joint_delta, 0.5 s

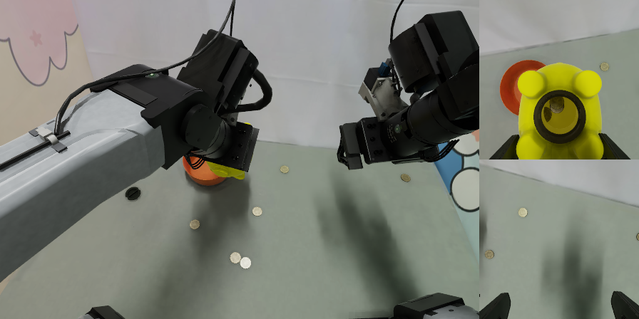R joints 12 71 69 -67 3 6, 264 -185 195, 36 3 -93, 9 -100 0, 88. L joints -34 78 67 -48 -8 -13, 296 56 185, 50 -17 -85, -33 -94 -1, 68. Camera 3 49 561, 57 -4 -82, -4 -100 1

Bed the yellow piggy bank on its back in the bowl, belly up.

R500500500500500502499 L586529505534545573482
